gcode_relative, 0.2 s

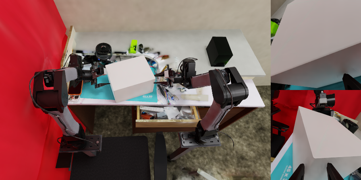R 304 -95 122, 5 99 -12, 93 -1 36, 38. L 356 179 95, 25 -87 -43, -92 -7 -39, 92. Camera -191 45 861, 50 -3 -86, -4 -100 1

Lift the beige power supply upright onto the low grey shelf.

T1 G91 G1 X2.7 Y1.9 Z0.4 A0.3 B0.2 C0.6 S37.2
T2 G91 G1 X-3.5 Y2.4 Z-1.3 A-1.3 B0.7 C0.5 S91.4
